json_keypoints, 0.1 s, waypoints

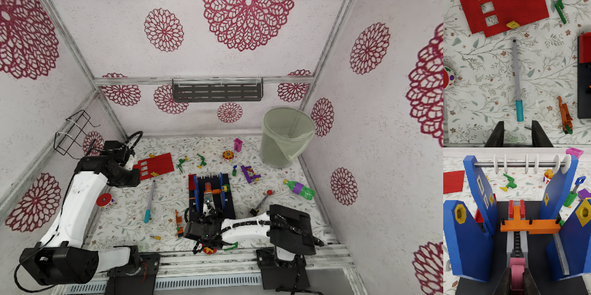R 204 -8 113, 88 6 -48, 7 -100 0, 12. L 269 301 232, 31 -1 -95, 0 -100 1, 26. Camera -116 -46 884, 65 -3 -76, -4 -100 0
{"right": {"points": [98.5, -15.3, 169.7, 202.7, 7.9, 112.5, 204.9, -23.7, 112.6]}, "left": {"points": [231.2, 302.7, 346.3, 268.9, 278.5, 232.7, 269.1, 324.3, 232.2]}}

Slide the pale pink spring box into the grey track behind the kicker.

{"right": {"points": [111.5, -16.9, 170.0, 217.1, -0.5, 114.6, 218.3, -20.5, 114.6]}, "left": {"points": [230.4, 302.3, 346.7, 268.8, 278.4, 233.3, 268.8, 324.2, 232.8]}}
